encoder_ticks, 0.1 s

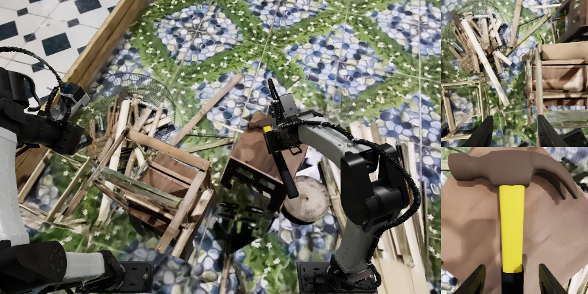R joints 19 114 78 -38 1 4, 405 -176 299, 26 7 -96, 26 -97 0, 57. L joints 17 87 98 -84 17 41, 305 355 537, 37 -19 -91, -45 -89 1, 47. Camera -13 3 1115, 45 1 -89, 0 -100 -1
2260,3345,2930,1620,2059,2090,57,2245,3035,3166,1095,2241,2520,47

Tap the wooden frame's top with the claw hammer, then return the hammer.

2263,3259,2969,1464,2057,2088,58,2245,3035,3166,1095,2241,2520,47
